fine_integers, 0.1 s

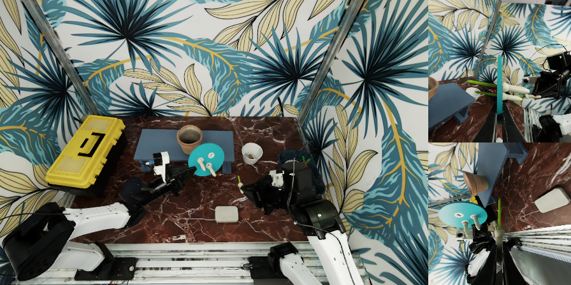R 177 -170 276, 47 66 -58, -49 -35 -80, 10. L 255 1 276, 44 -87 24, -86 -34 38, 6. Camera -115 -56 882, 62 -2 -78, -1 -100 2
17708,-16960,27641,-20160,8776,-2353,1000,25470,59,27572,13837,-5055,13738,586

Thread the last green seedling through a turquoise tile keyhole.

18026,-13658,33102,-17800,6942,-1140,0,25465,60,27575,13827,-5054,13743,0
